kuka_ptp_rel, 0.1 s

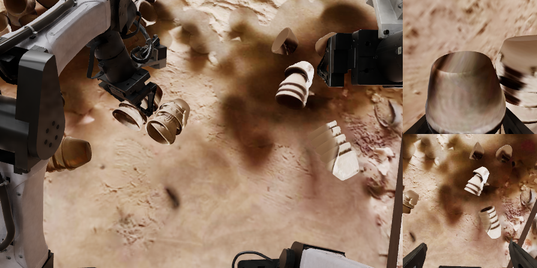R joints -13 78 100 -86 -7 -12, 273 -274 302, 46 1 -89, 1 -100 -1, 92. L joints -17 131 108 -80 20 28, 357 68 46, -29 -25 -92, -61 -70 38, 72. Camera 7 -12 681, 40 -8 -91, -5 -100 7

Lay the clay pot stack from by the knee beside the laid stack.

L: PTP_REL {A1 -0.01, A2 0.11, A3 -0.02, A4 0.10, A5 0.00, A6 -0.02}
L: GRIP(68.9)
